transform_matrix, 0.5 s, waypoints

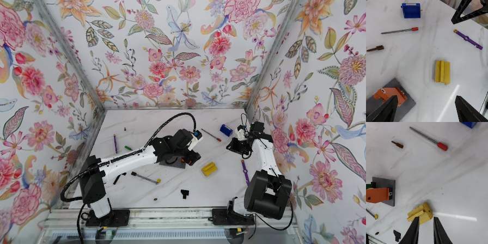R 305 -321 155, 38 38 -85, -9 -89 -44, 20. L 259 -118 199, 34 -57 -74, -80 -59 9, 78. Camera -120 -61 901, 64 0 -77, -1 -100 0
right matrix: 0.922 -0.089 0.376 0.305 -0.241 -0.893 0.379 -0.321 0.302 -0.440 -0.846 0.155; gripper: 0.020
left matrix: 0.493 -0.799 0.343 0.259 -0.565 -0.594 -0.572 -0.118 0.661 0.089 -0.745 0.199; gripper: 0.078

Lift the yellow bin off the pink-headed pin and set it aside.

right matrix: 0.863 -0.006 0.505 0.299 -0.255 -0.868 0.426 -0.359 0.435 -0.496 -0.751 0.189
left matrix: 0.431 -0.823 0.370 0.240 -0.584 -0.567 -0.580 -0.150 0.687 0.034 -0.726 0.143; gripper: 0.079
